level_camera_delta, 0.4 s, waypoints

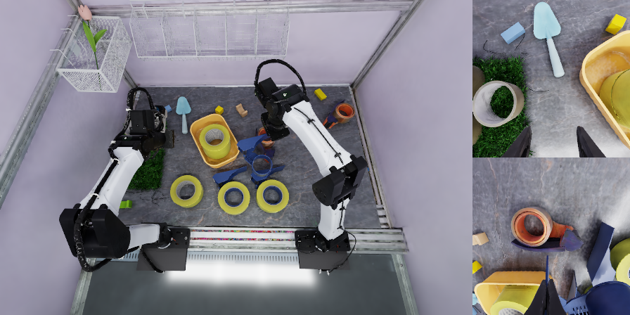R 115 672 370, 2 99 16, 35 14 -93, 3. L -290 704 381, 5 82 57, 100 1 -10, 46. Camera 851, -3 93 38, 100 3 0

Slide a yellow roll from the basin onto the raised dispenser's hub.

R500500500500500500497 L557507510484502502501
